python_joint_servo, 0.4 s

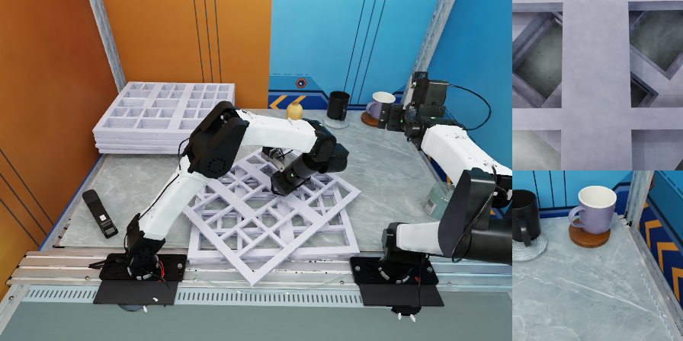R joints -8 55 43 -12 6 0, 334 -369 241, 89 -23 -39, -23 -97 4, 93. L joints -67 131 110 -81 -28 -114, 229 -31 59, 37 36 -86, 69 -73 -1, 32. Camera -385 33 676, 74 0 -67, 1 -100 1
right.servo_j([-0.137, 0.954, 0.747, -0.201, 0.110, 0.000])
right.gripper.move(0.093)
left.servo_j([-1.173, 2.288, 1.921, -1.410, -0.497, -1.983])
left.gripper.move(0.032)

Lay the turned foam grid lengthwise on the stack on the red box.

left.servo_j([-1.190, 2.159, 2.113, -1.623, -0.532, -1.751])
left.gripper.move(0.000)
